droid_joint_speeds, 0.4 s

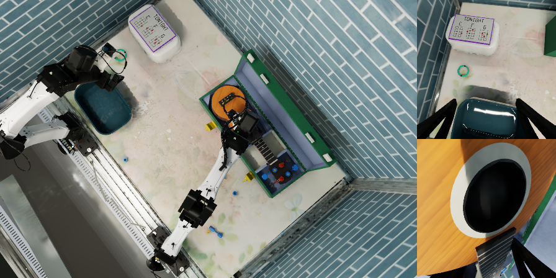R joints 19 140 124 -49 16 -70, 554 -162 64, 46 -12 -88, 88 -6 47, 64. L joints 8 63 58 -50 0 0, 283 344 196, 56 8 -82, 14 -99 0, 94. Camera 307 -181 1269, 8 10 -99, 77 -64 0

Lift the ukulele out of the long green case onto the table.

[0.00, 0.01, 0.00, 0.00, 0.01, 0.00, 0.32, 0.00, 0.00, 0.00, 0.00, 0.00, 0.00, 0.00]
